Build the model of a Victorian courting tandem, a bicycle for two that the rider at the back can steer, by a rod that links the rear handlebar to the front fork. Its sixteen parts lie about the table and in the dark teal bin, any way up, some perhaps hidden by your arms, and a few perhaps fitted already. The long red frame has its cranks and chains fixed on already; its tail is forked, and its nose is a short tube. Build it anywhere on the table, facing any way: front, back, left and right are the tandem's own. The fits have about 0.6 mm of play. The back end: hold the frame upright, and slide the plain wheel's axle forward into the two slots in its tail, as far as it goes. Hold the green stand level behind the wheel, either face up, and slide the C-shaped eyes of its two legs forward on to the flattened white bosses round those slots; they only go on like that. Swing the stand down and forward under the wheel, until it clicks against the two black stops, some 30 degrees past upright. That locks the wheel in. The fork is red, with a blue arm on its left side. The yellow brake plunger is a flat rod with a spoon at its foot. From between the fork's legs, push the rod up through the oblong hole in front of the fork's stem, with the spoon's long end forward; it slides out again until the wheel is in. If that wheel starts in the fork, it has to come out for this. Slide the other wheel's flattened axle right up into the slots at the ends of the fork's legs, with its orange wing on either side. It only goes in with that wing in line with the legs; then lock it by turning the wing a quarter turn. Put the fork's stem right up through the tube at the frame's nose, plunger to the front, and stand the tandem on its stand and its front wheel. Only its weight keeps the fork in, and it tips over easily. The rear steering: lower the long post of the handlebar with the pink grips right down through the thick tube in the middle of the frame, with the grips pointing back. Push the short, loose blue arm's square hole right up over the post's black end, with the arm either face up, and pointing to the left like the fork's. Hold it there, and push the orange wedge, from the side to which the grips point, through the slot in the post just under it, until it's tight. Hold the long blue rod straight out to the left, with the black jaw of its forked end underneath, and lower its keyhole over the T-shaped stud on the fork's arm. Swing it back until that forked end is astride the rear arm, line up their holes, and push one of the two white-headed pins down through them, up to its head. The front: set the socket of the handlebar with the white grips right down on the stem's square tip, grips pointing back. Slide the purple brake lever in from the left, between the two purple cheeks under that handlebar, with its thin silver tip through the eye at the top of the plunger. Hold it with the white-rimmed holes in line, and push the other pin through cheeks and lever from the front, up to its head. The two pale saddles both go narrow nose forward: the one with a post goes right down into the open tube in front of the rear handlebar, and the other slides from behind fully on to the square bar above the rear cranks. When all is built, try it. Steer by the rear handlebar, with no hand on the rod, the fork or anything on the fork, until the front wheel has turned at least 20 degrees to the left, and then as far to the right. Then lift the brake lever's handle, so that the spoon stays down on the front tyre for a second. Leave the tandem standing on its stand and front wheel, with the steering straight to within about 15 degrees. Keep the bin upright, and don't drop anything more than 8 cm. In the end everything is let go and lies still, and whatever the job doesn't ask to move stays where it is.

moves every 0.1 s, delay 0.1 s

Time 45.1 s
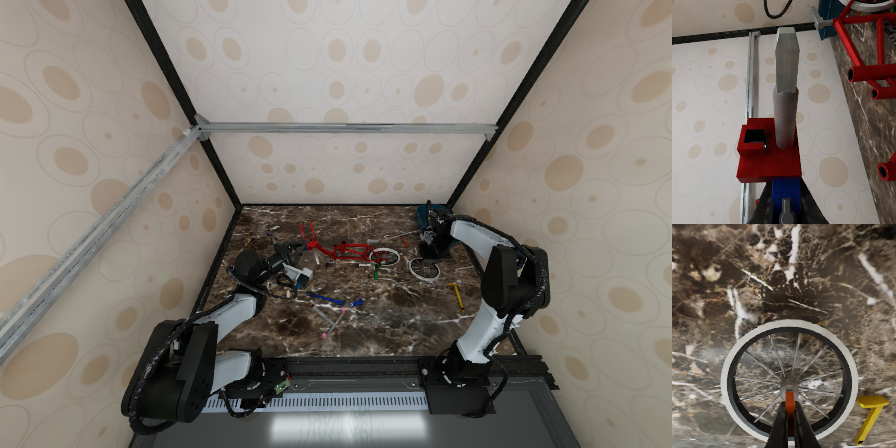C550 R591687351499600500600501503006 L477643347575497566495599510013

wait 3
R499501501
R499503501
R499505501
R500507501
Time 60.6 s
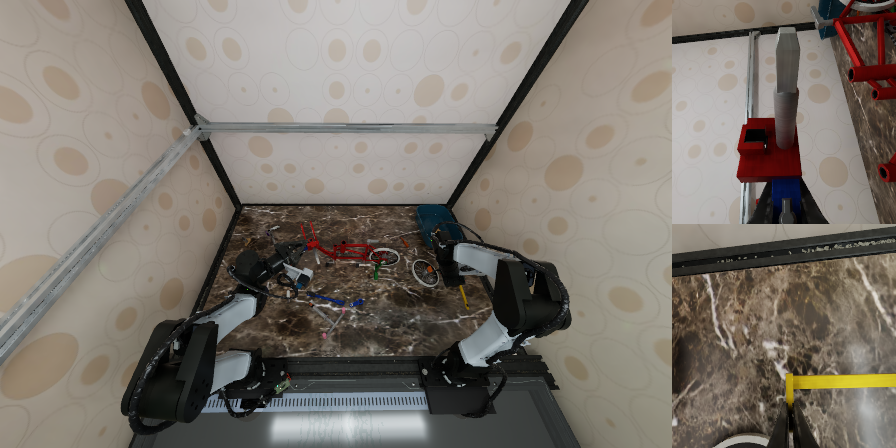C550 R616690337553585502496504400004 L479643346575497566495599510013

R475472519503497512496 L536504491499498504490
R477480511501497511496 L525503494500497504490
R474480507500497513496 L522503492500495505490
R472480505499497514496 L523503490501495505490
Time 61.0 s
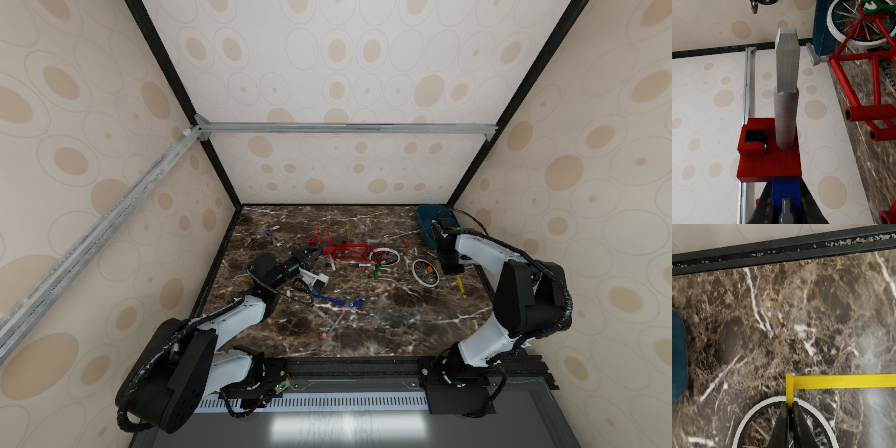C550 R611681344546588507498509400004 L491646343577502564492599507013

R468475508500496515496 L529502486501496506490
R463473510500495517496 L530504481502496507490
R461474508500495519496 L527506480502495508490
R459475507500495519496 L526504479503494508490
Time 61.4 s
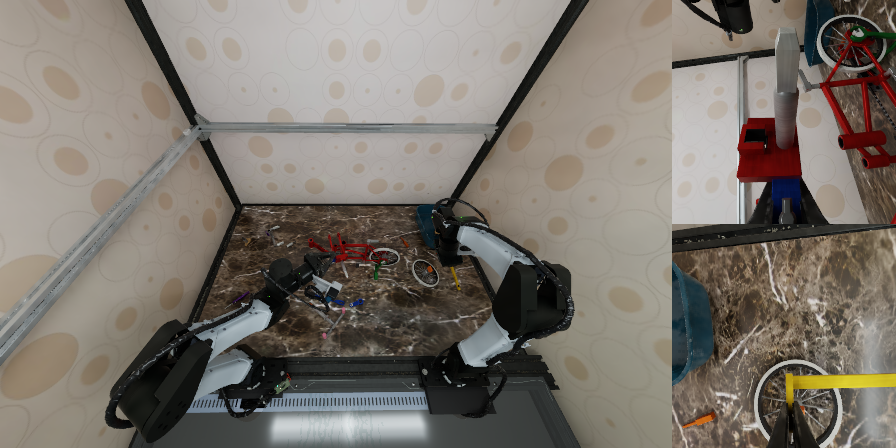C550 R603672349534593511501512401004 L503648335577507563485599507013

R456479506499494520496 L521504478503494508490
R454481506499494521496 L517504478503494508490
R455484506498494520496 L513502480504494508490
R454487506498494521496 L510501481505495507490
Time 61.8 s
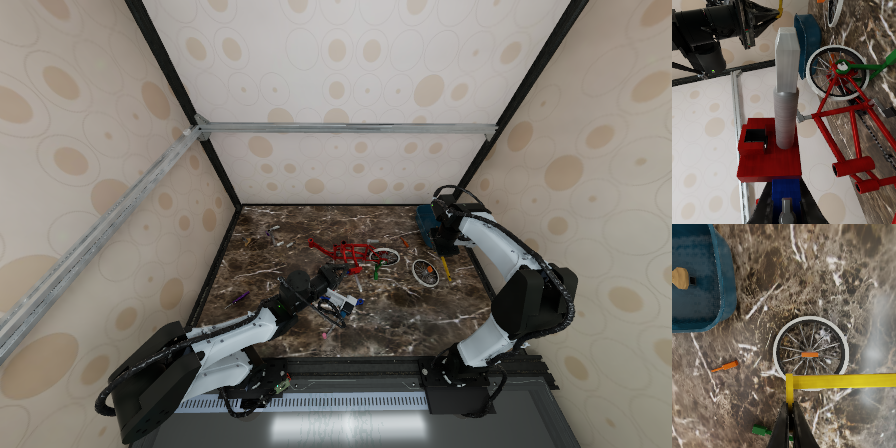C550 R591662352517597517505516401004 L512650326576513563477597508013

R452489506497493521496 L508501481505495507490
R454492506497493520496 L506499483505495506490
R453490506497493521496 L504497484505496505490
R451489506497493521496 L502497487505496505490
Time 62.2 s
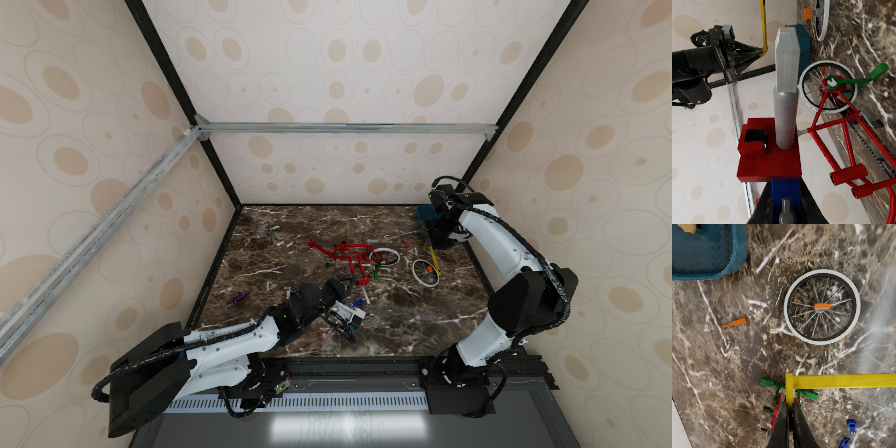C550 R580655354500598518509518402004 L517652319575517564470595510013

R453489505497493520496 L501496489505497504490
R451488504497492521496 L499495494504497502490
R451487503497492522496 L498493498503498500490
R454488503497492520496 L497492501503498499490
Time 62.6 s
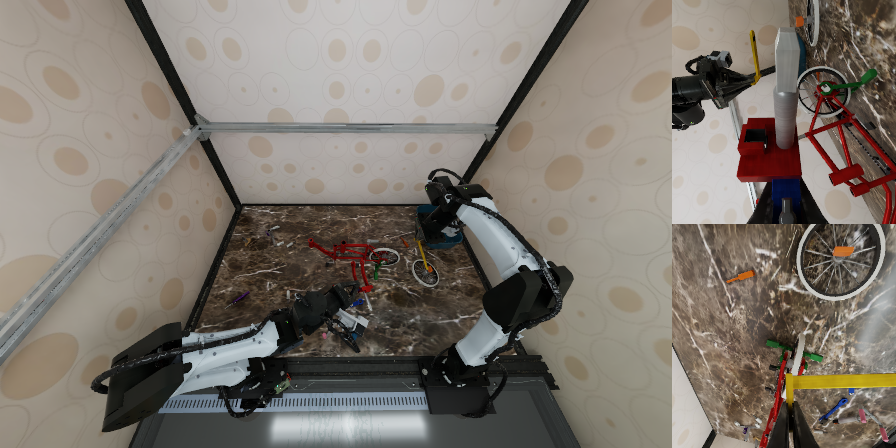C550 R570650355485597518512520403004 L518653316573519565465593512013

R452486502496492521496 L498491500503499499490
R450485500496491522496 L499491499503499498490
R453486499496491521496 L499491499502500498490
R452485497496491521496 L500491499
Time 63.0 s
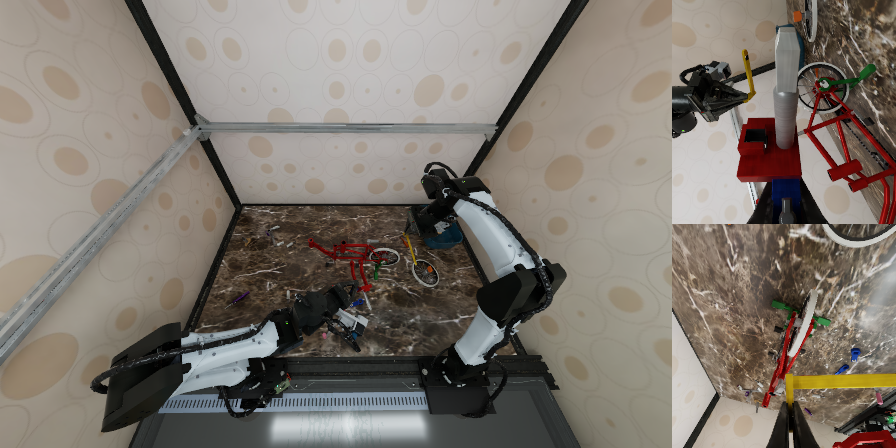C550 R558643356468593517515522404004 L517653316572519567465593512013

R451483496496490522496 L500494499
R455485497496491520496 L500497500
R454484494495490521496
R453482492495489523496
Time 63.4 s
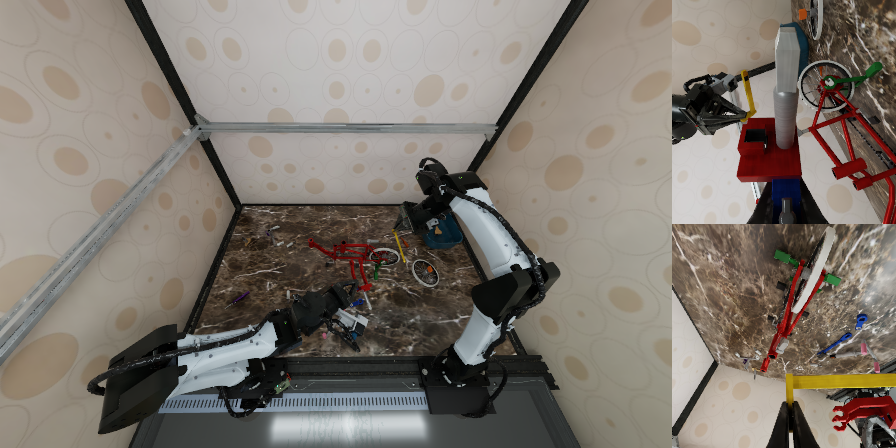C550 R546637354451586512519524405004 L517652316572517567466593513013

R458485493495490521496
R456483490495489522496
R453481489494488524496
R460485491495490521496
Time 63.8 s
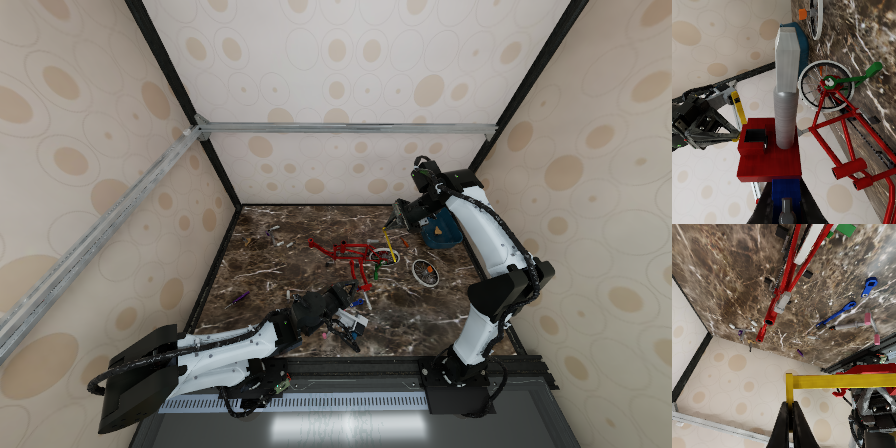C550 R536631351437578505523525406004 L517652316572517567466593513013

R459486489494489522496
R460488488494488523496
R466491491495490519496
R467497489494490519496
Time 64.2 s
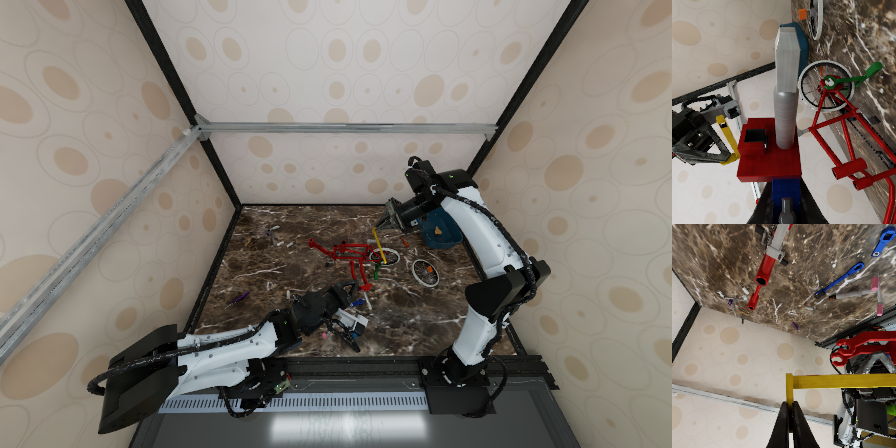C550 R527627346426568497528525407004 L517652316572517567466593513013

R470500488494490519496
R474501489495491517496
R476495489497492517496
R479490489499492517496
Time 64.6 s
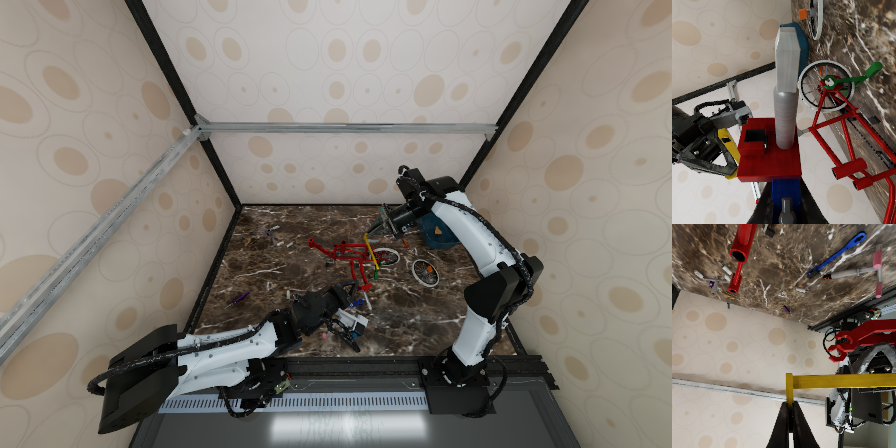C550 R522631344421561488531521407004 L517652316572517567466593513013

R481490488499493516496
R483489488499493515496
R485488489500494515496
R486488489500494514496
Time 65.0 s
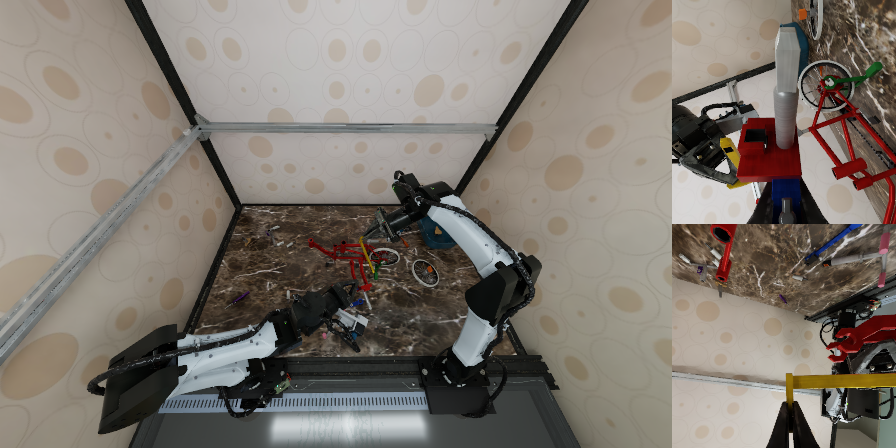C550 R519632341418556484533521408004 L517652316572517567466593513013

R487489488499494514496
R487489489499494513496
R489489491499495512496
R491488493500496511496
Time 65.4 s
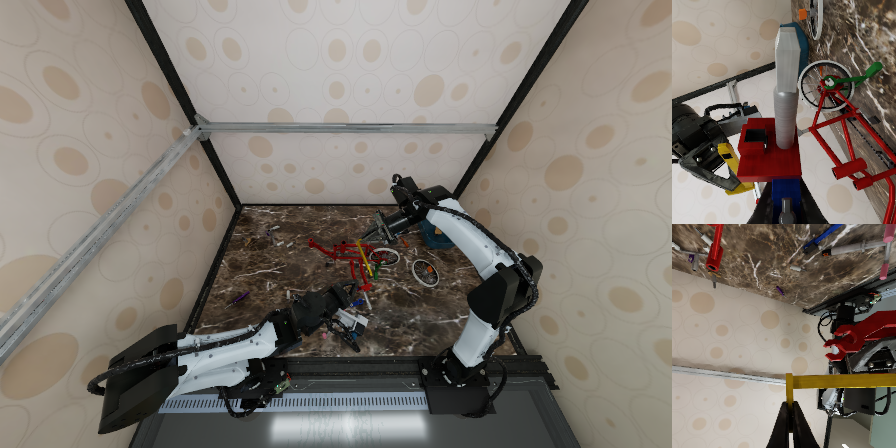C550 R517632339416552481534522408004 L517652316572517567466593513013

R492488494500496510496
R493488494500496509496
R493488495500496509496
R493489495500497509496
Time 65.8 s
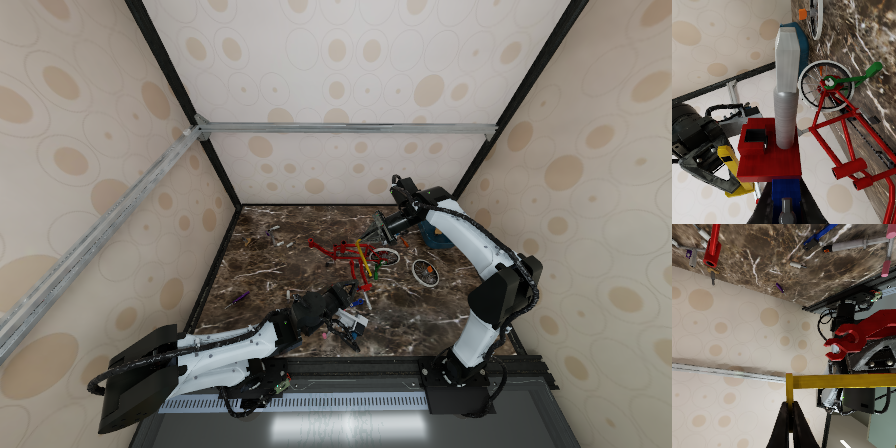C550 R517632339415550480534522409004 L517652316572517567466593513013

R493490495501497508496
R495492496500498506496
R497494498500498504496
R499497499
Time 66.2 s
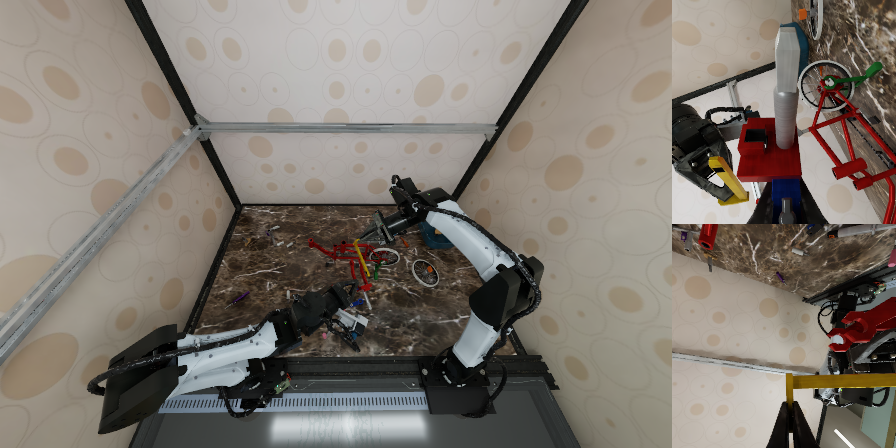C550 R515629338413544479535525410004 L517652316572517567466593513013

hold
hold
hold
hold
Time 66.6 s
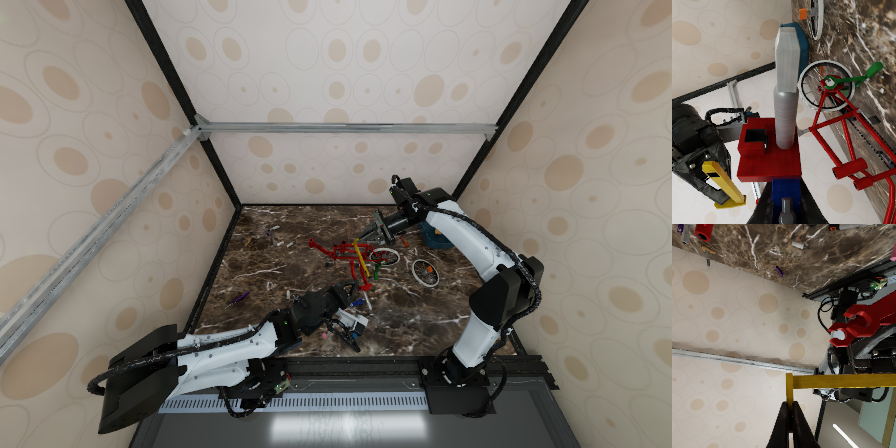C550 R515629337413543478535525410004 L517651316572517567466593513013

R500505501
R500508501500501500496
R500512501499502501496
R500514501
R499512501
R497509501
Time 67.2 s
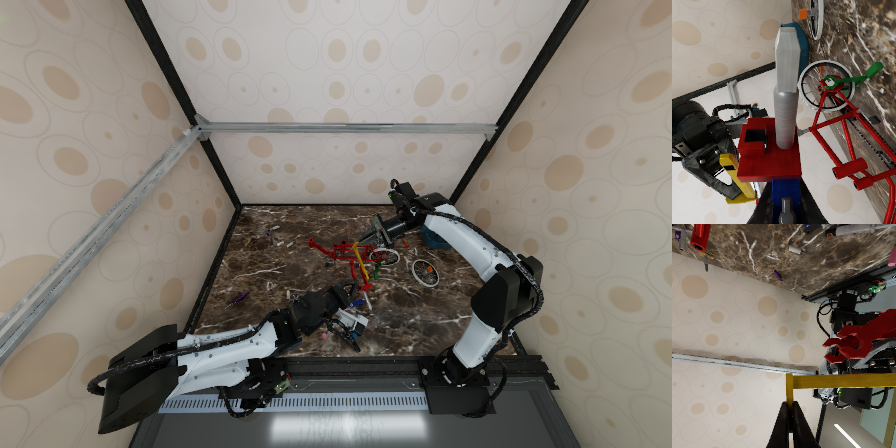C550 R515634337412543478534524409004 L517651316572517567466593513013

R497508500
R497505500
R497504500
R497505499
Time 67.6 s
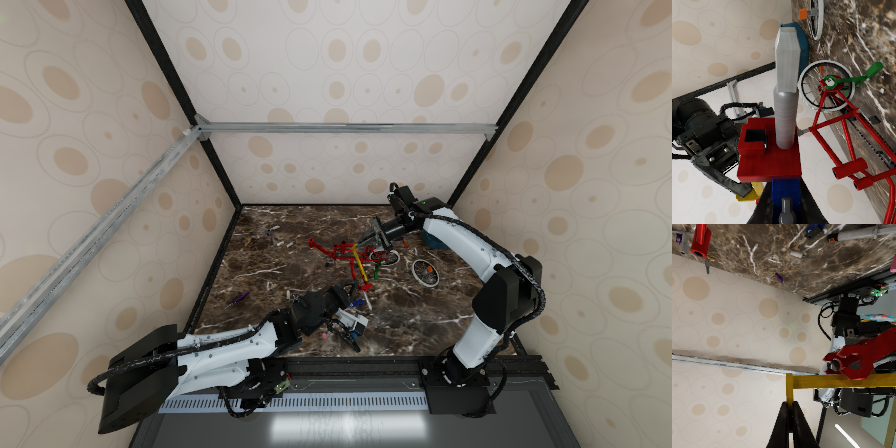C550 R514636338412543479534524409004 L517651316572517567466593513013

R498508498
R497508497
R498505498
R498502499
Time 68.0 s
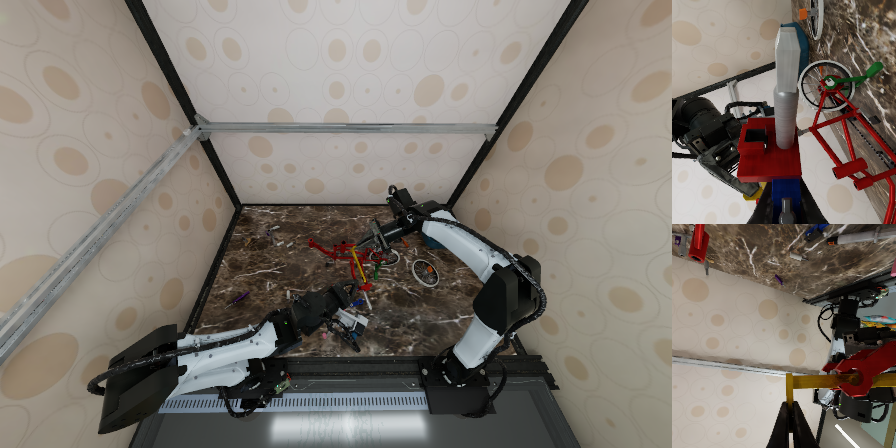C550 R514639337412542479534524409004 L517651316572517567466593513013

hold
hold
hold
hold
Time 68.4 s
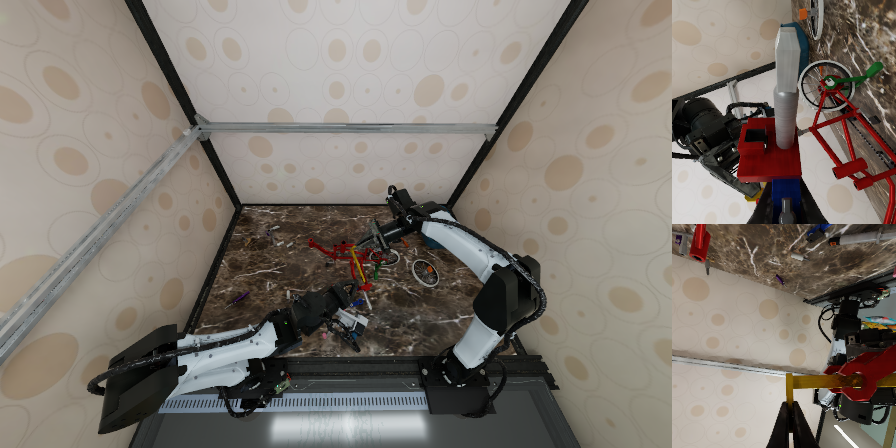C550 R514638337412542479533525409004 L517651316572517567466593513013

hold
hold
hold
hold
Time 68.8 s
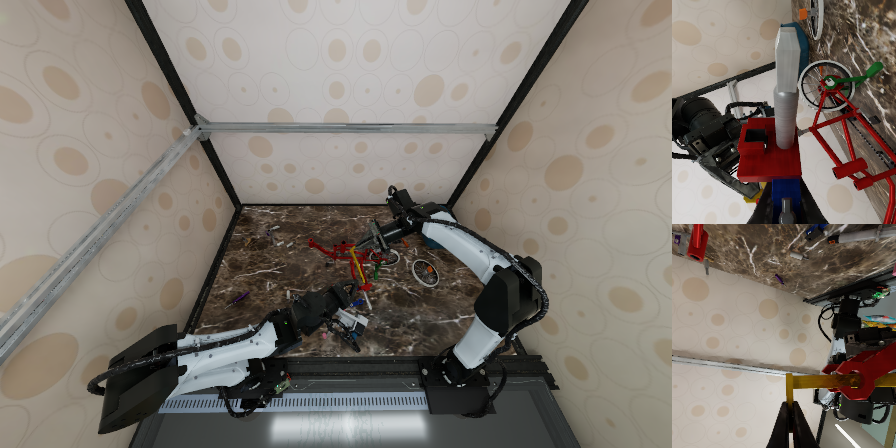C550 R513638337412542479533524409004 L517651316572517567466593513013

hold
R501501499
R502502498
R503501498500501500496
R503501498
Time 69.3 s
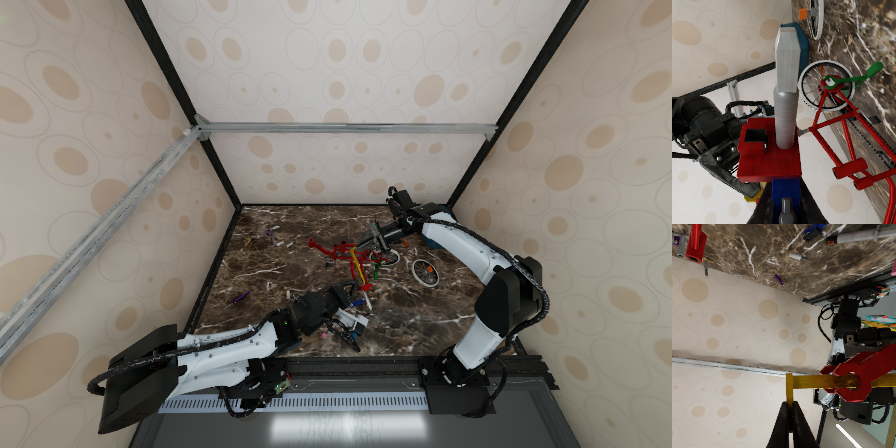C550 R514639336412542479533524409004 L517651316572517567466593513013

R502500500
hold
R501500502
R501500502
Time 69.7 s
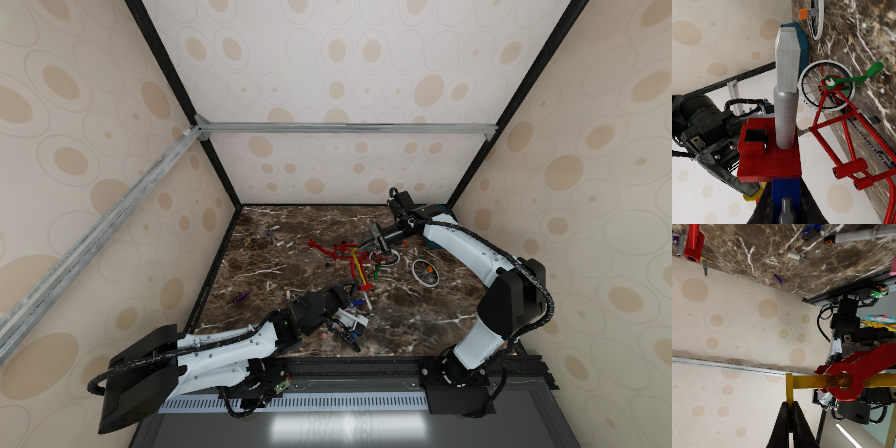C550 R514639336412542479533524409004 L517651316572517567466593513013

R501500502
hold
hold
R501500500
R501501499
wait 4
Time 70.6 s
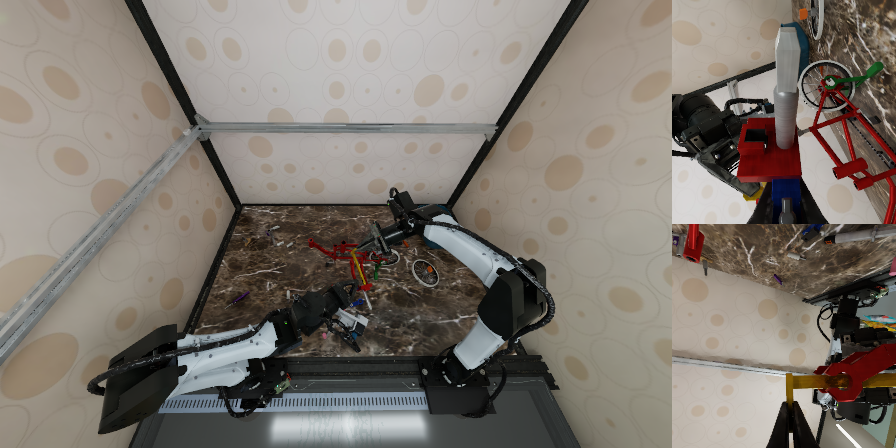C550 R514639335411542479533524409004 L517651316572517567466593513013

R501500498
R502501496
R502501497
hold
hold
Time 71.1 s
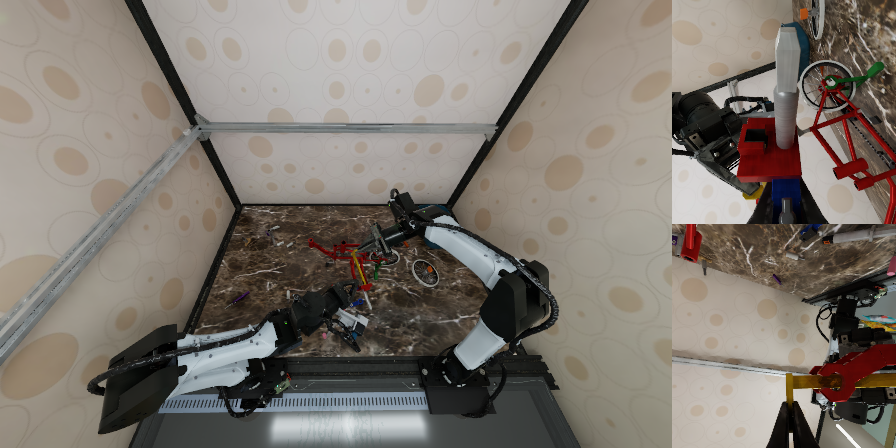C550 R515639334411542480533524409004 L517651316572517567466593513013

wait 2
R502502494
R504503489
R505505484
R505505484
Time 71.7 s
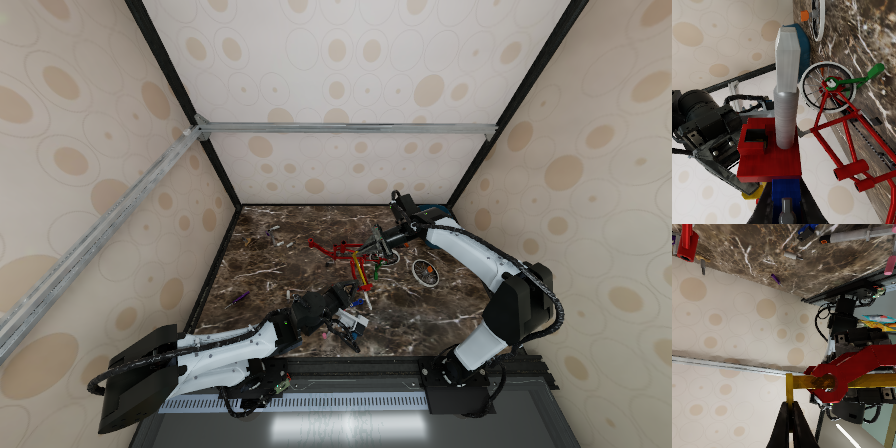C550 R516639332411541480532524409004 L517651316573517566467593514013

R505506485
R505506485
R505508483 L498501502
R505510480497500498496 L497501503
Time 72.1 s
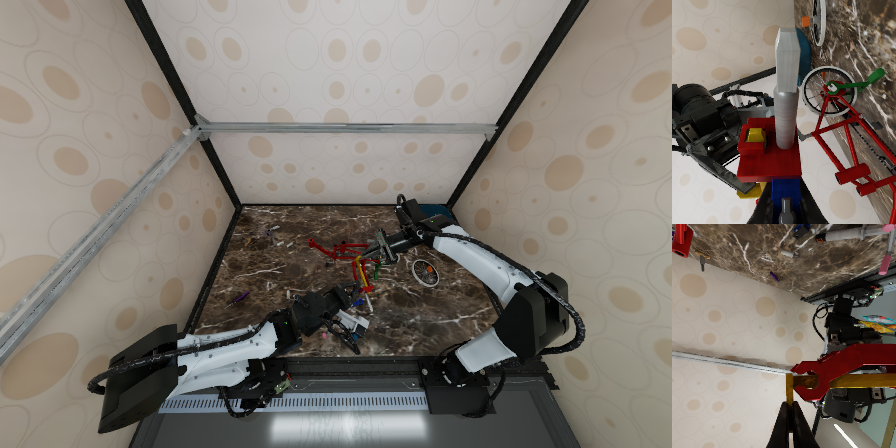C550 R517639329410540483530529409004 L518651314575517564467593514013

R505512477496499497497 L497501504
R505514474495498496497 L496500505501496500490
R503514476494497496497 L495499507501496500490
R503515474493497496497 L494499508501495500490
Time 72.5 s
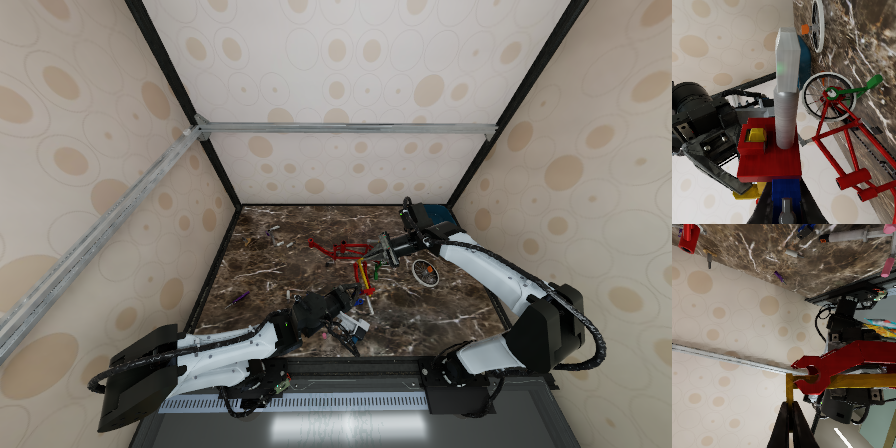C550 R519639327409539487527532409004 L519651313576517562466593515013

R503516472492496495497 L493499509500494499490
R504517470492495495497 L493499510500494499490
R502516471492495495497 L492498511500493499490
R502517470491494495497 L491498512500493499490
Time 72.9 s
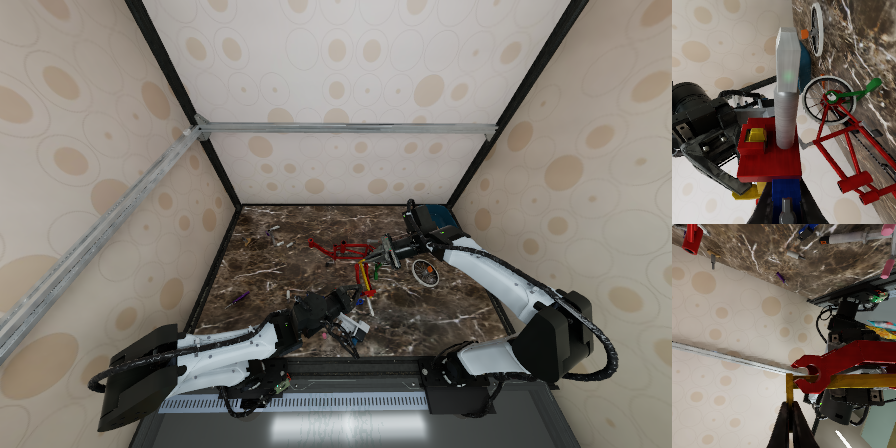C550 R520639326409539489525533409004 L520652312577518561466593516013

R502518468491494495497 L491498512500492498490
R503519466491493495497 L491498513500492498490
R503519464490493495497 L490497513500492498490
R502519465490493495497 L490497515500491498490
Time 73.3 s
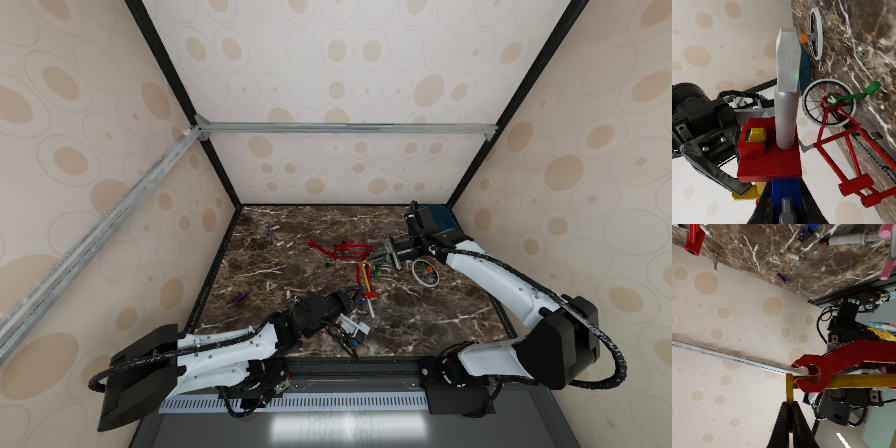C550 R521639325409539490524534409004 L520652311578518560466592517013

R501519467490492495497 L489497516500490498490
R500519468489492495497 L488497516500490497490
R499518468489491495497 L488497517500489497490
R499518468489491495497 L488497517500489497490
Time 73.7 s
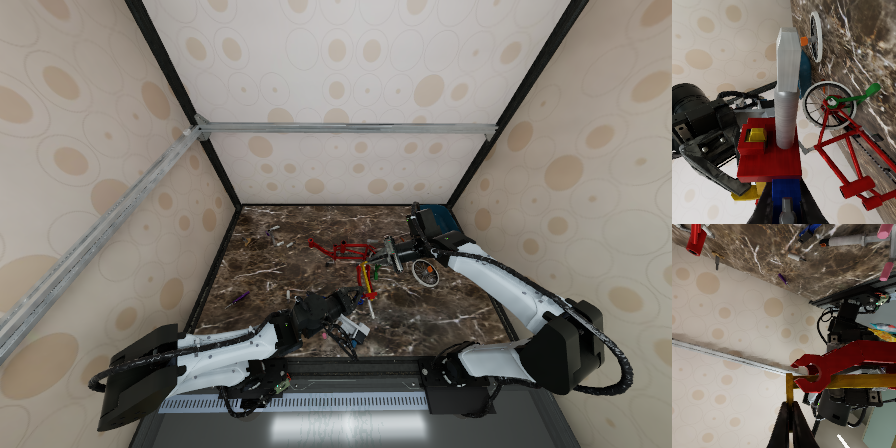C550 R521639325408539491523535409004 L520652311579518559465592517013

R499518468489491495497 L488497517499489497490
R499518468489491495497 L488497517500489497490
R499518468489491495497 L488497517500489497490
R499518468489491495497 L488497517500489497490
R499518468489491495497 L488497517500489497490
R499518468489491495497 L488496517500489497490
R499518468489491495497 L488497517500489497490
R499518468489491495497 L488496517500489497490
R500500500500500500497 L488497517500489497490
L488497517500489497490
L488497517500489497490
R500502496 L489498515499490498490
R500503495 L490498514499491498490
R500503495 L490498513499491498490
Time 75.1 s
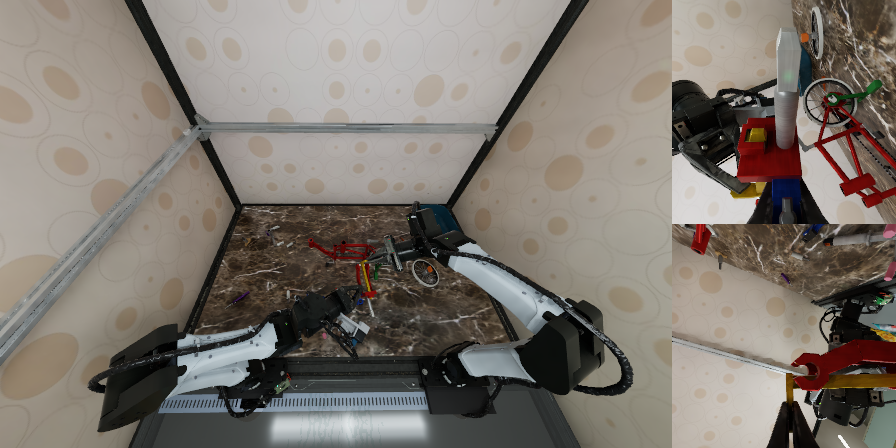C550 R521639326408539493522536409004 L520652312578518560466592517013

R501503495 L491498513499491498490
R499504496497498498497 L491498512499491498490
R498504497496497498497 L491498512499491498490
R496505499496496497497 L491498512499491498490
R495505501495496497497 L491499512499491498490
